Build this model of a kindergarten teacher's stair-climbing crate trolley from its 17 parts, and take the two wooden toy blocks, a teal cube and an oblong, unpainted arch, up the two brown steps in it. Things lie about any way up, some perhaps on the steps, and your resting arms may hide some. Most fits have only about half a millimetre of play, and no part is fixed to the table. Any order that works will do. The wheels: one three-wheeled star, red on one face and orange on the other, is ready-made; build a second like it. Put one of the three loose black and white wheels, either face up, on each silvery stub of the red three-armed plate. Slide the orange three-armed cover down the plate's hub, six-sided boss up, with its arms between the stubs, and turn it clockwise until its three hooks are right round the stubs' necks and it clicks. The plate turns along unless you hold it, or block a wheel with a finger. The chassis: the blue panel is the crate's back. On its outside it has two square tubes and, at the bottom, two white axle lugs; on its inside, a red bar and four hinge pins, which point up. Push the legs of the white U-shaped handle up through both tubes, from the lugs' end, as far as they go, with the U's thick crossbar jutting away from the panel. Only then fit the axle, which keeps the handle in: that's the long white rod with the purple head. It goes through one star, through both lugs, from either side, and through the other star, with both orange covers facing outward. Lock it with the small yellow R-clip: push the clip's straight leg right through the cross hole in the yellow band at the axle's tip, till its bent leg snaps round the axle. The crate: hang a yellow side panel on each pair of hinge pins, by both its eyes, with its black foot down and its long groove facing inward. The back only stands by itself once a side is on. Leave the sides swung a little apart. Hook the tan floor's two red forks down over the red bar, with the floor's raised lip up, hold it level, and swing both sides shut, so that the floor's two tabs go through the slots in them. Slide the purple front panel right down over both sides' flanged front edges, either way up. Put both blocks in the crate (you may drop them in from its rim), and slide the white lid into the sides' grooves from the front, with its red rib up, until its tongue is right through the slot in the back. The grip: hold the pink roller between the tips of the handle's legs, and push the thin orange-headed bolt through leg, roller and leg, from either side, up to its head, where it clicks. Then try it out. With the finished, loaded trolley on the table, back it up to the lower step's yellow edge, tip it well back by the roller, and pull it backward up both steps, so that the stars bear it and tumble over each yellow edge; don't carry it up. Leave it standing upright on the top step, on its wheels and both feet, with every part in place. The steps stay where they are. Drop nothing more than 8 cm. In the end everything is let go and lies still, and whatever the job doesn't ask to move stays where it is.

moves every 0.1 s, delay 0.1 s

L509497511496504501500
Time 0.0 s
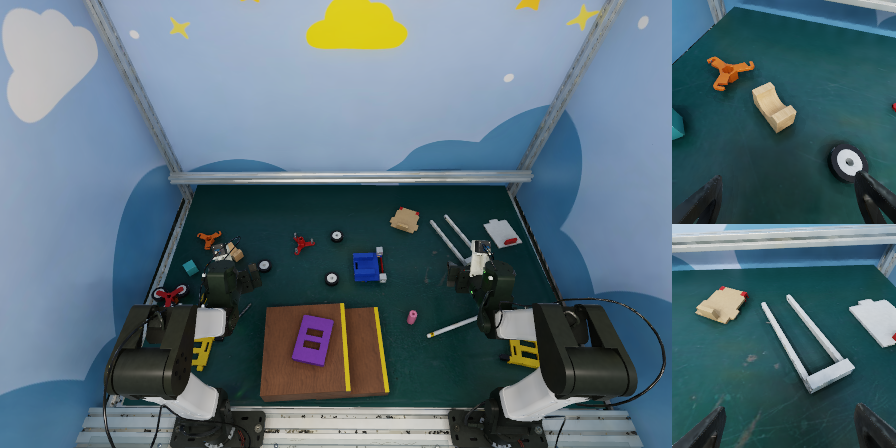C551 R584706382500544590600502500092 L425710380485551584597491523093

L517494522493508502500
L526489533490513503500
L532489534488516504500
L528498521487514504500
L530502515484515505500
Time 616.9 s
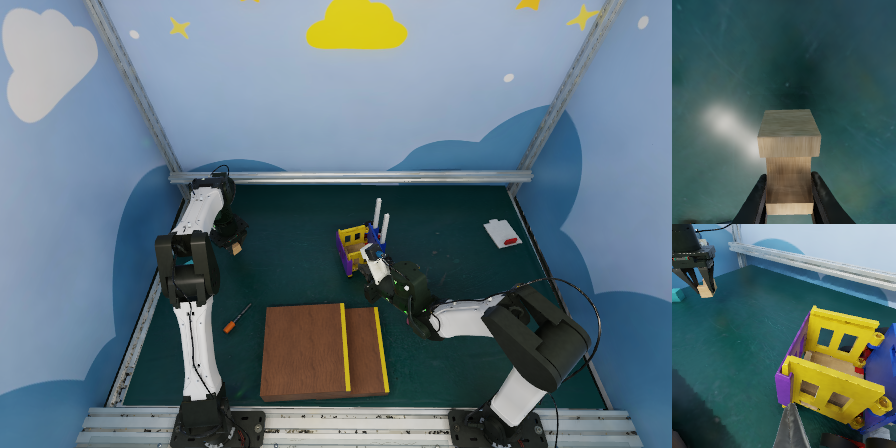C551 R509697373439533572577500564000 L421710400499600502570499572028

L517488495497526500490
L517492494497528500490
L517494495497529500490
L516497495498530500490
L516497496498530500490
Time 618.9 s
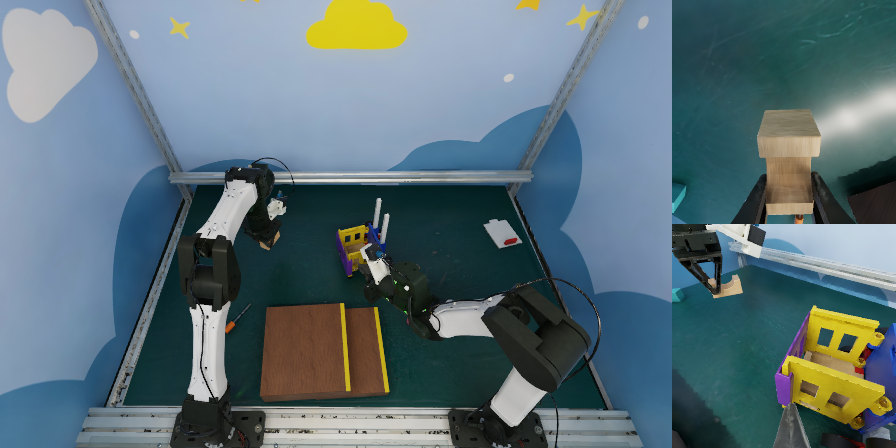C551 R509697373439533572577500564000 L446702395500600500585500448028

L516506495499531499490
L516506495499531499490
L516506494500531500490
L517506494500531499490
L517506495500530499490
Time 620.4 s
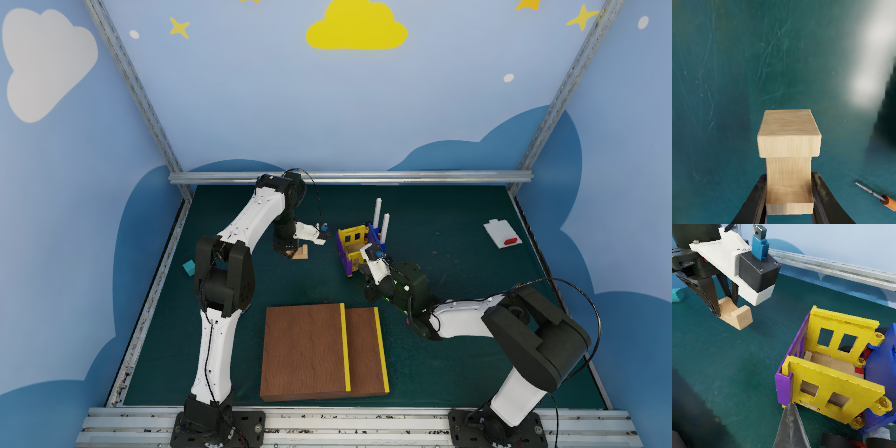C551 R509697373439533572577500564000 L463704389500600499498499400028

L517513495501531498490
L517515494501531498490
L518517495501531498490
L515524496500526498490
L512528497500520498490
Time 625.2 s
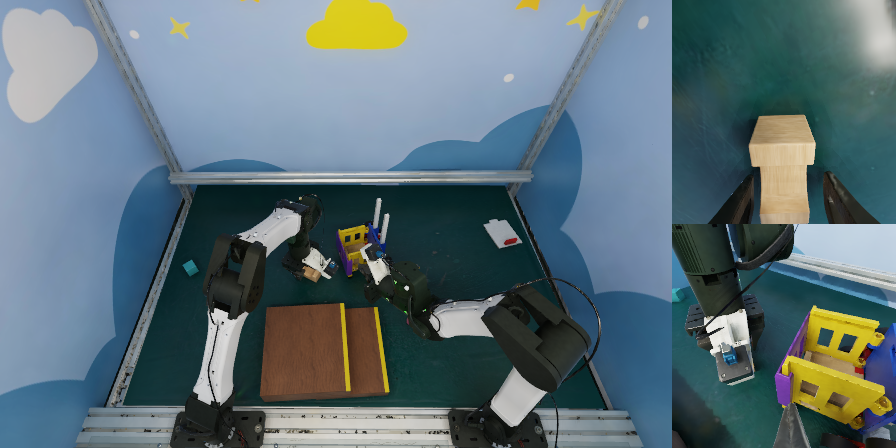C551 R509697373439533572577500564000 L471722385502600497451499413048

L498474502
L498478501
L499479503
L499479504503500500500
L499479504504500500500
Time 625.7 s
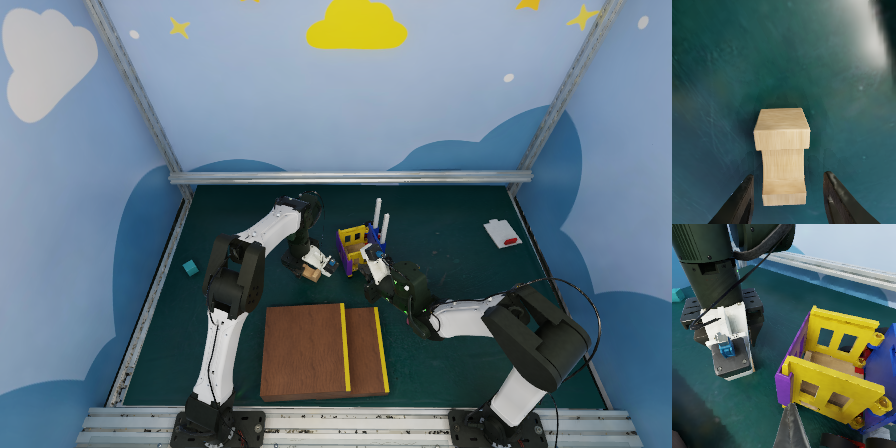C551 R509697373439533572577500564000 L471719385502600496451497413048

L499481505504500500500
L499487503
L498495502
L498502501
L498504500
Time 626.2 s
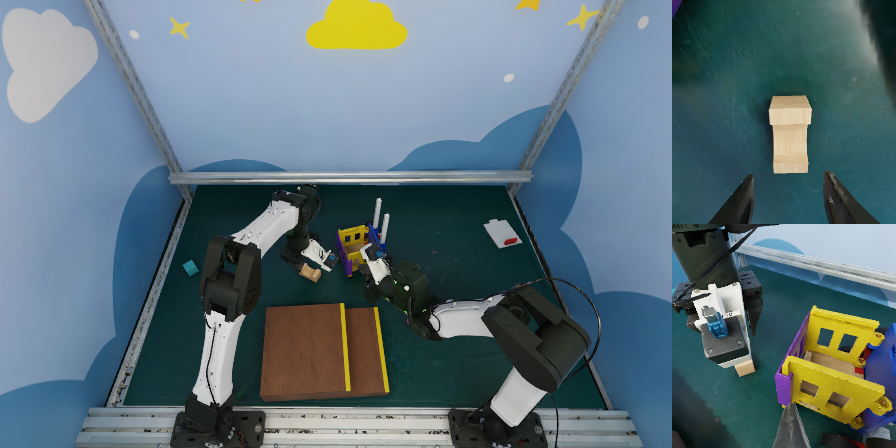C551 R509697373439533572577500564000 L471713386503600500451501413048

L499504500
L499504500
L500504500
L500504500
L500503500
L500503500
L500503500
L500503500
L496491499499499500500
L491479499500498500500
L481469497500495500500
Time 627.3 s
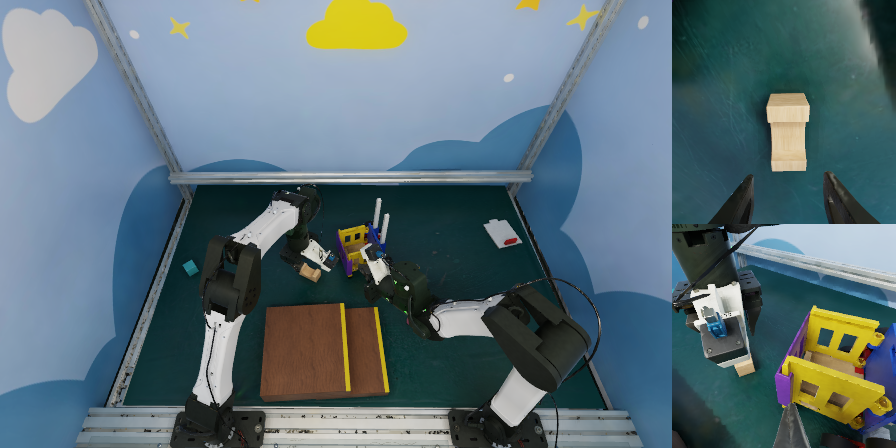C551 R509697373439533572577500564000 L470713386502600500451501413048

L472463495500493500500
L473465493501494500500
R504496491 L471462491502493499500
R508491483499499499500 L469463488502493499500
R511488477 L469467485501493500500
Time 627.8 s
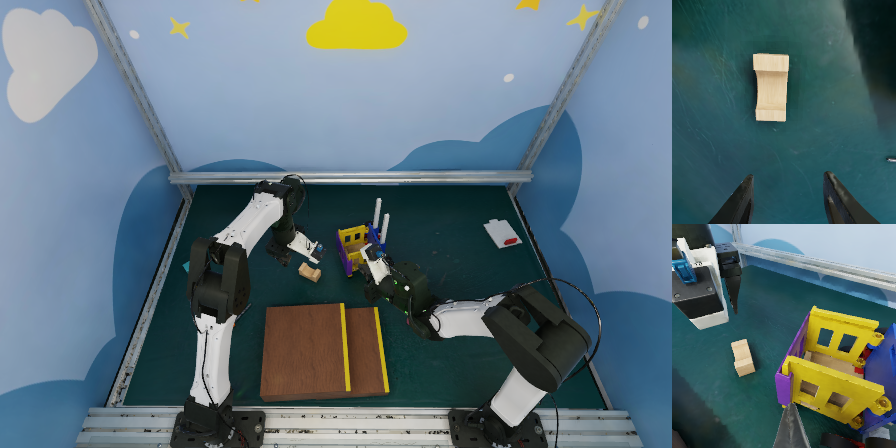C551 R510696372439533572577500564000 L460702386502600501459502409048

R502481486497498496500 L465471480499492500500
R491481495494496492500 L464475478499491500500
R484484501492496489500 L466478477499492500500
R476483508491494487500 L467478476499491500500
R472488509490493485500 L468478475500491500500
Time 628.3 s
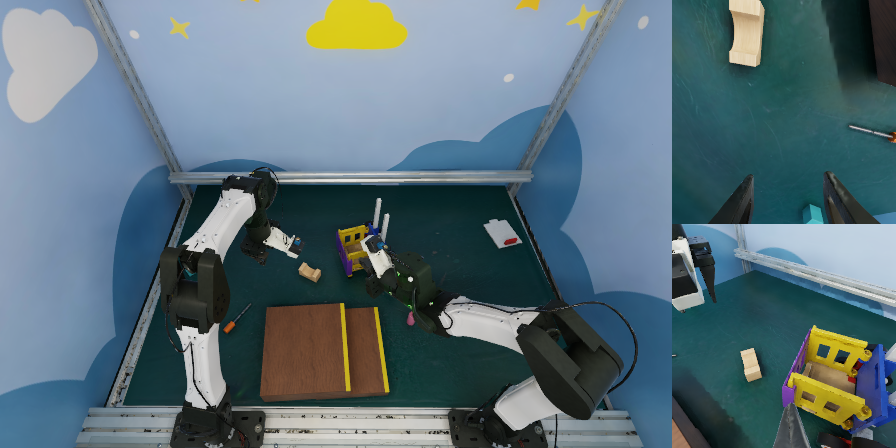C551 R508685372439536571576499566000 L447694380502600501470501405048

R472494510488492484500 L470481475499492500500
R468508509485490480500 L469482472499491500500
R467519507482489477500 L469484471500491500500
R474522501484490480500 L477488475499493500500
R475527497483489480514 L488491484500496500500
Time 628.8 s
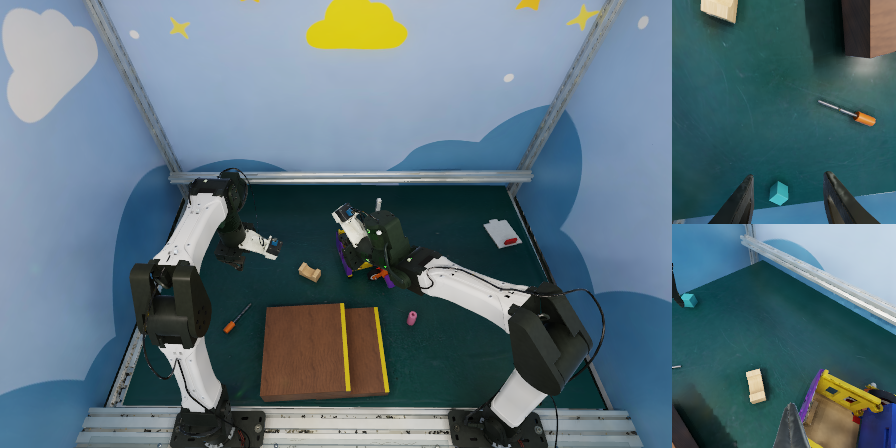C551 R495675382440550563570495571000 L434688372502600501482501402048

R475531495482488479510 L497495492
R470537496481486478518 L500498494
R471545491480485477510 L500498495
R480556483480485478515 L500497496
R487562479481486480510 L500497496
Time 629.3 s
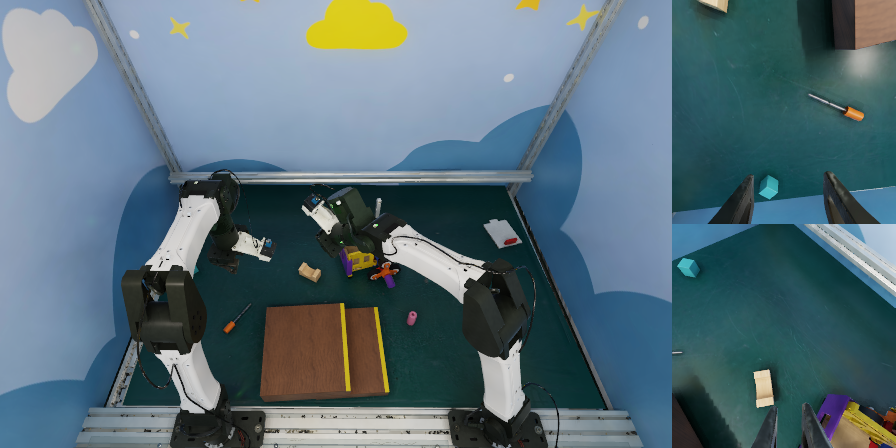C551 R482682387445570546560494580022 L432687370502600500484501401048

R493560478483488483506 L500497497
R493552482487491487509 L500497498
R491542486490492491508
R490535489493494494500
R489529491494495496500
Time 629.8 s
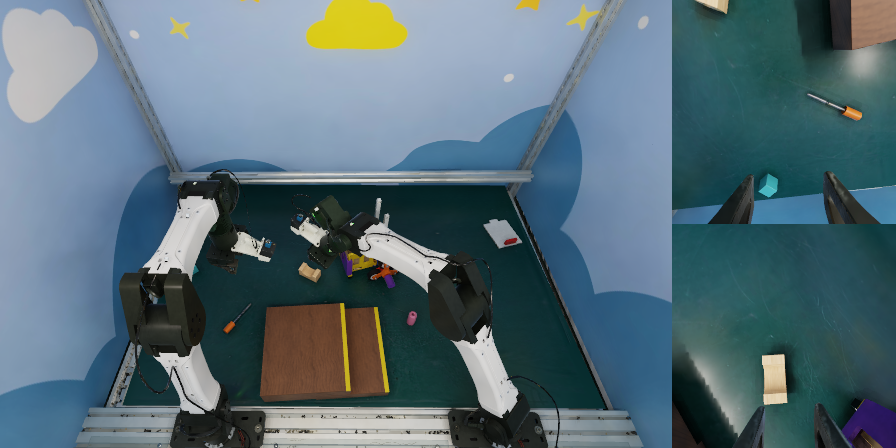C551 R478701385454583530552497586037 L432686369502600501484502401048

R492522491495495497500
R491519492496496498506
R492517492496496498506
R491516493497496498500
R491517493497496498500
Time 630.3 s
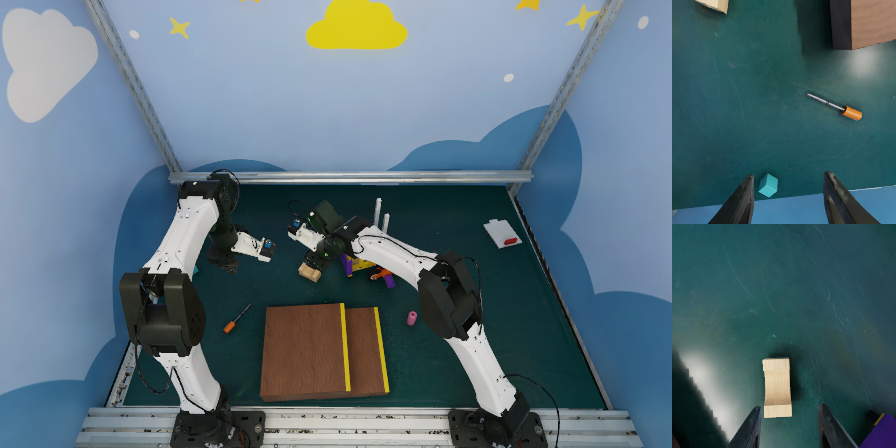C551 R477706385455585528551498586042 L432686369502600501484502401048

R491517493497496498500
R491517494497497499500
R491516494497497499500
R492513494497497499500
R493510494498497499500
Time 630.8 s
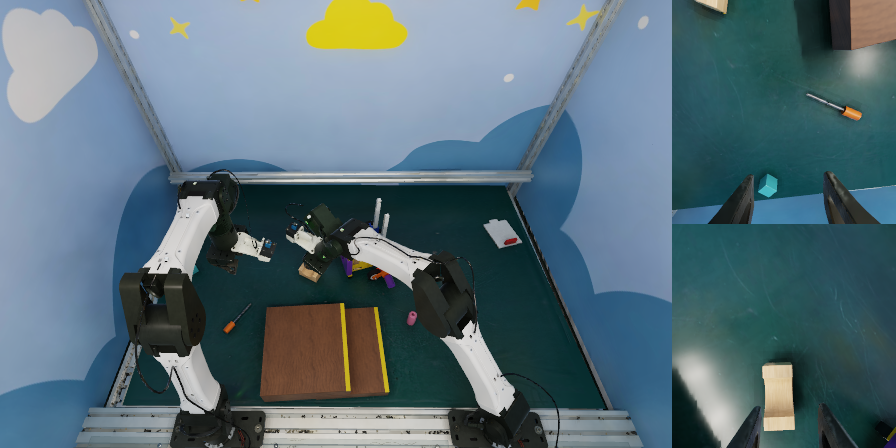C551 R475710385456585527550498587042 L432686369502600501484501401048

R494508493498497500500
R494507492498497500500
R495508492497497499500
R496509491497497499500
R497508492497497499500
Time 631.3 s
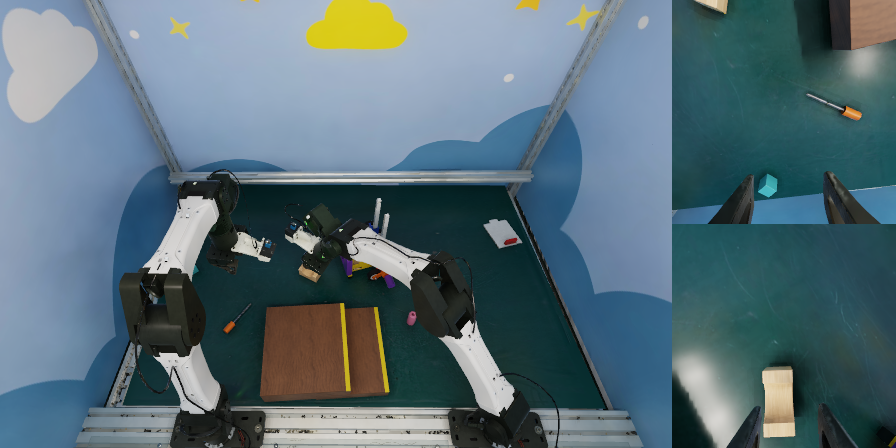C551 R474710385455585527550499587042 L432686369502600501484501401048

R499508493497498498500
R501505496
R502503498
hold
hold
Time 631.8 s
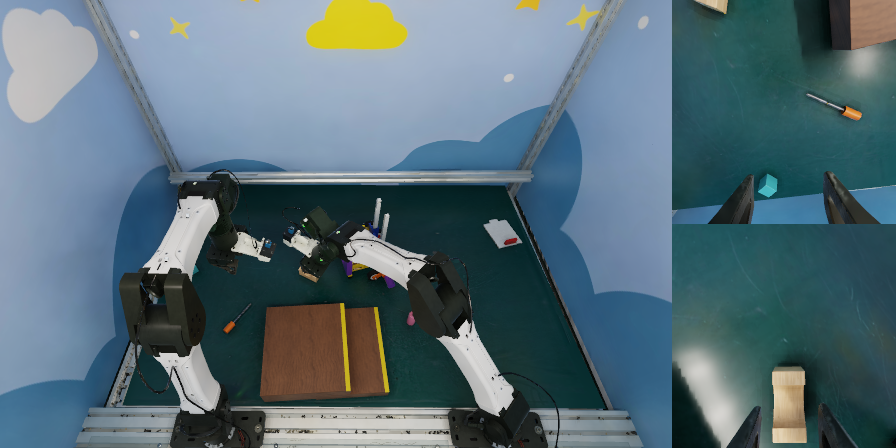C551 R473712383455586524548500588042 L432686369502600501484501401048

hold
hold
hold
R497505502
R494511504
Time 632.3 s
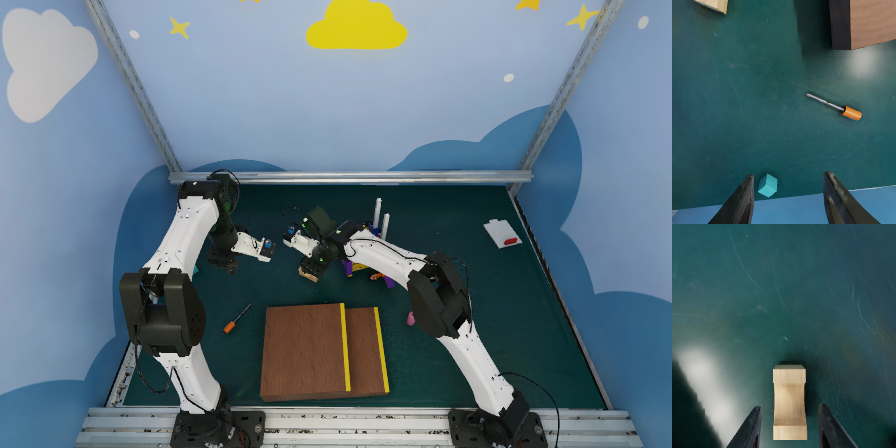C551 R474712383456586524548500588042 L432686369502600501484501401048

R492516505
R491519505
R492514504
R491509505
R491504505502500503500
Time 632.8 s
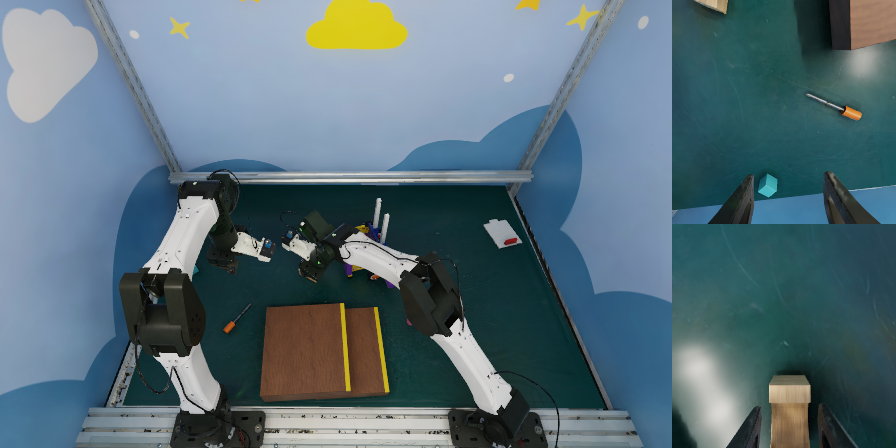C551 R472719384457588522547501588042 L432686369502600501484501401048

R490503506502500503500
R492502505502500503500
R492504505
R492505504
R492505504
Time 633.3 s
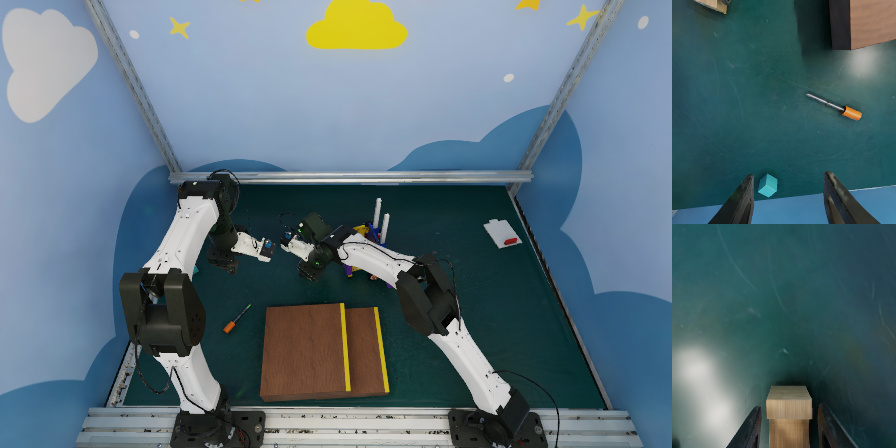C551 R471720385457587522547501588042 L432686369502600501484501401048

R492503504
R493501503
R494498503
R495498502
R495498503
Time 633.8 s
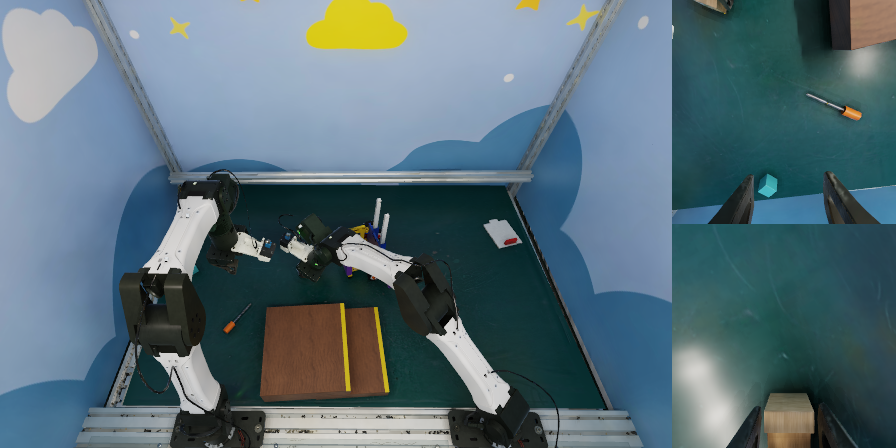C551 R470722385457587522547501588042 L432686369502600501484501401048

R495498502
R496498502
R497499501
hold
hold
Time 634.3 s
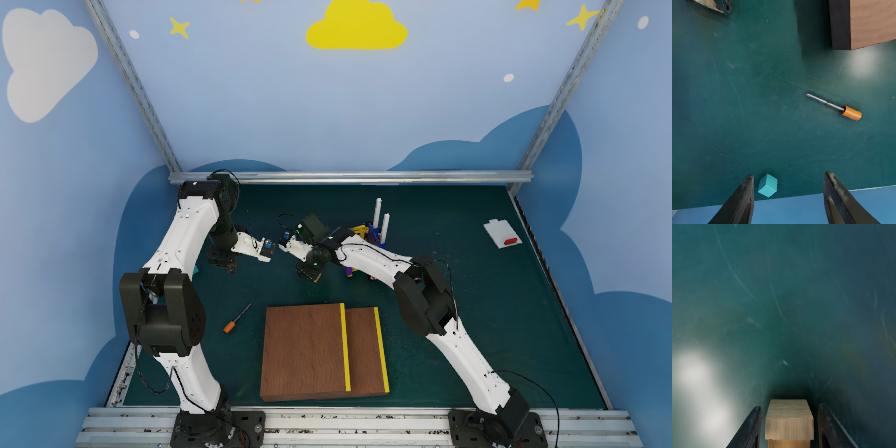C551 R469721386455586524547500588042 L432686369502600501484501401048

hold
hold
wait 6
R501501499500500499488
R501501499500500499488
R501501499500500499493
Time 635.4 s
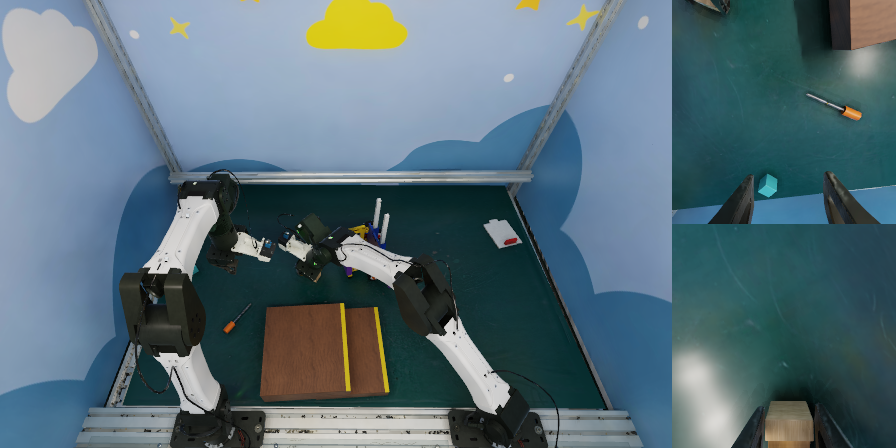C551 R469721386455586524547500588031 L432686369502600501484501401048

hold
hold
hold
R501501500500500500468
R500500501500500500468
R500493500500500500472
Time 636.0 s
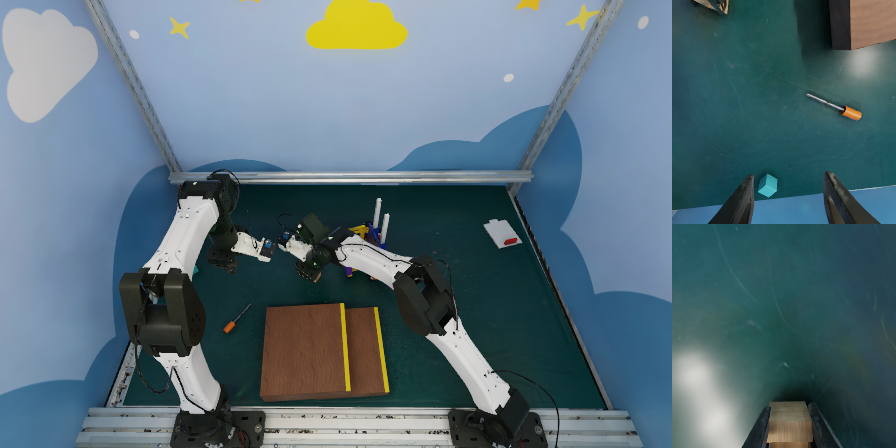C551 R468721386455586524547500588028 L432686369502600501484501401048

R500487500500500500472
R500479500500500500472
R500472501
R499475502
R500482501
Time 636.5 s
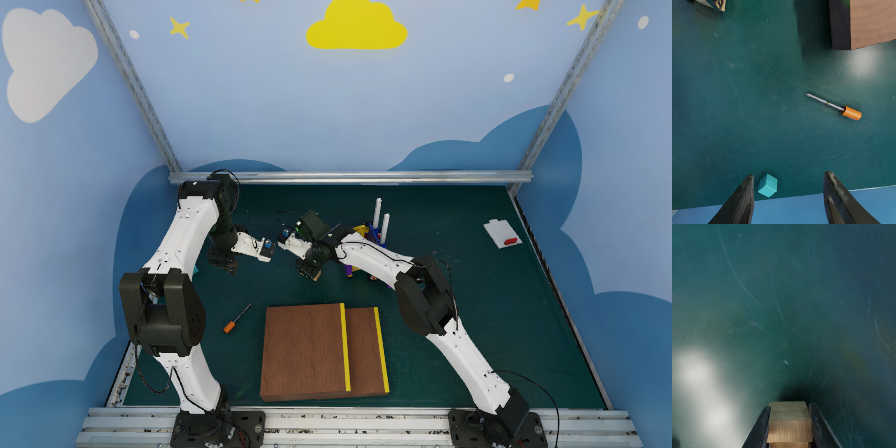C551 R468717386455586523547501588028 L432686369502600501484501401048

R501488500
R500489500
R500489501
R499488501
R499488502
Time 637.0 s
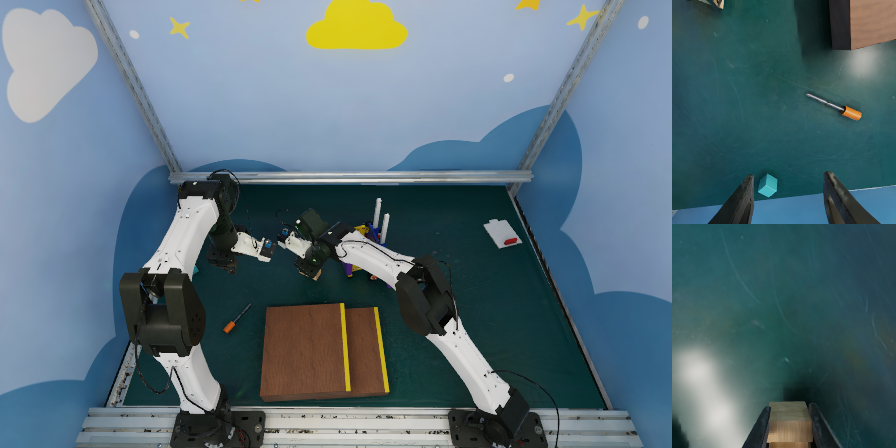C551 R469717386456587522547501588028 L432686369502600501484501401048

R499488502
R498488502
R499490502
R499491502
R499492501
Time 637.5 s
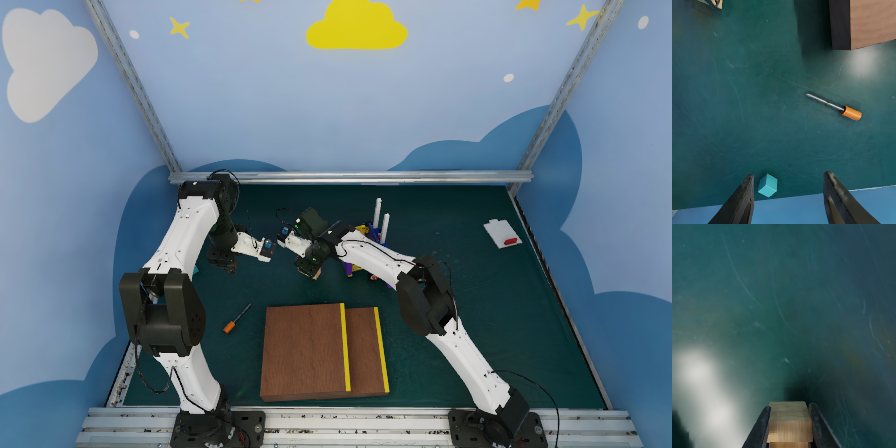C551 R469716386456587523547501588028 L432686369502600501484501401048

R500493501
R500493501
R500494501
R500496501
hold
hold
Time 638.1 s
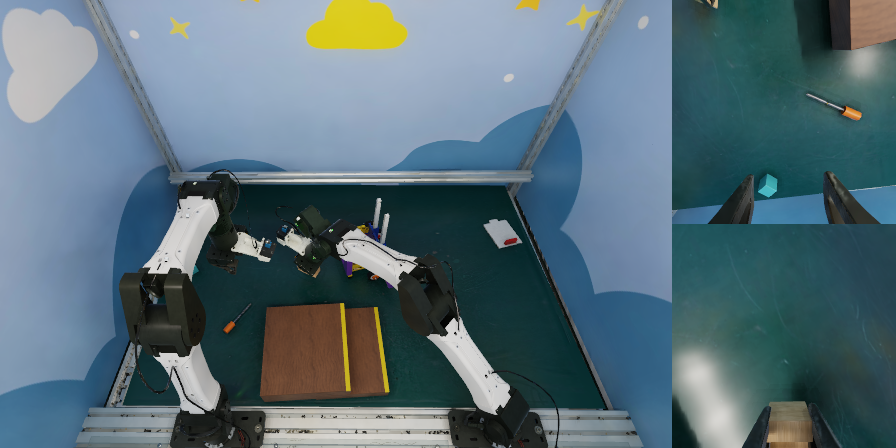C551 R468714386455586524547500588028 L432686369502600501484501401048

R500502500
R500502500
R500502500
R500502500
R500502500
R500502500
R500502500
R500502500
R502486503500502500490
R504470505500503500490
R511454508501507501490
R518449509500511500490
R532451509499517499490
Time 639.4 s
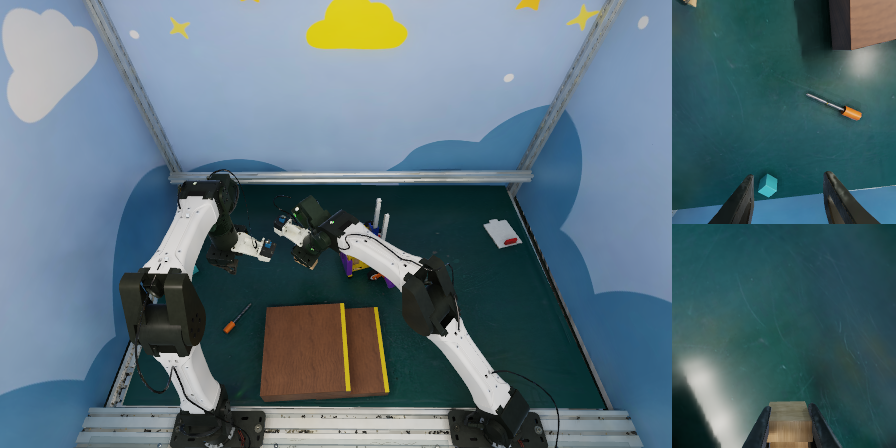C551 R468702387453584527549500587028 L432686369502600501484501401048

R541446514499522500490
R549446516500526500490
R551446518501528501490
R551458518500529501490
R550470517499530500490
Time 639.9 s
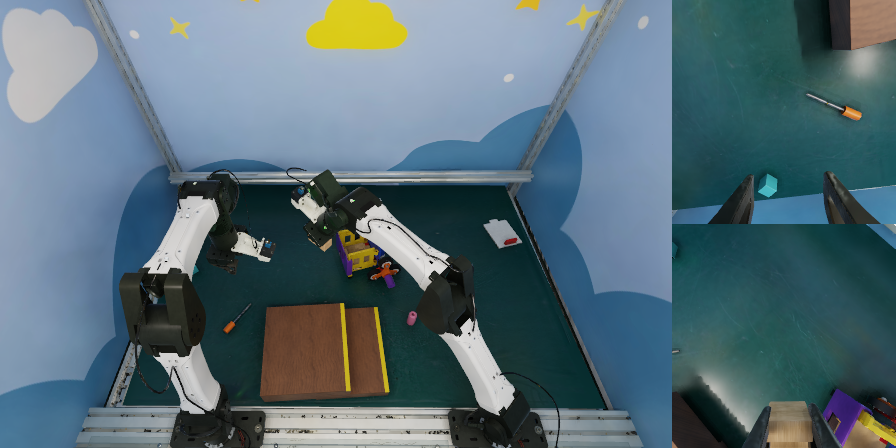C551 R480682392458583537568502573028 L432686369502600501484501401048

R537486513499523499490
R537498513498523498490
R538504514497524497490
R542514515496526497490
R541520515497525496490
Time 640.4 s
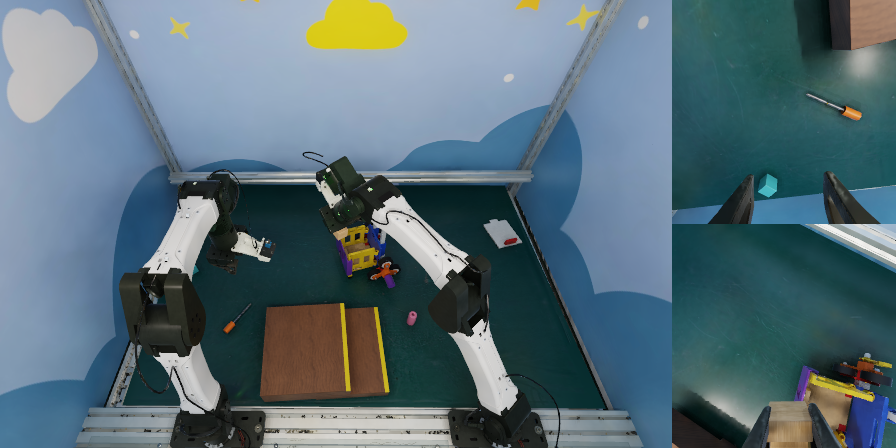C551 R494676397470583547587503549028 L432686369502600501484501401048

R537522513497522497490
R524514512500516498490
R515511511502511499490
R511510510504508500490
R510512508503507500490
